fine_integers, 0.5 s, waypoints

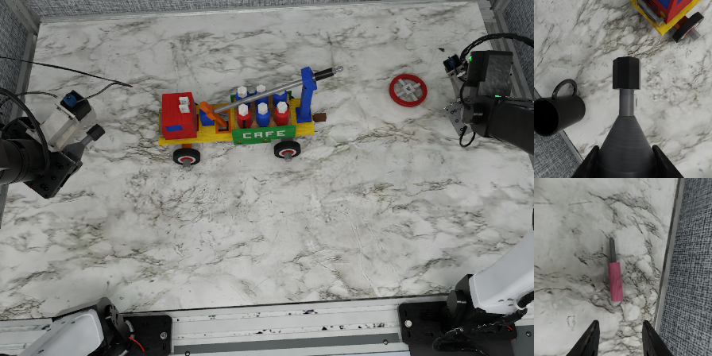R 410 -425 57, 48 -46 -75, 19 -78 60, 36. L 268 344 201, 45 -7 -89, -60 -76 -24, 42. Camera -24 27 790, 38 -1 -93, -5 -100 -1
41004,-42459,5715,24597,4454,5623,3554,26845,34410,20088,-27758,10417,-6960,4152

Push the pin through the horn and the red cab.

40990,-42458,5632,24608,4461,5600,3676,31332,28376,23368,-25599,17148,-8072,0
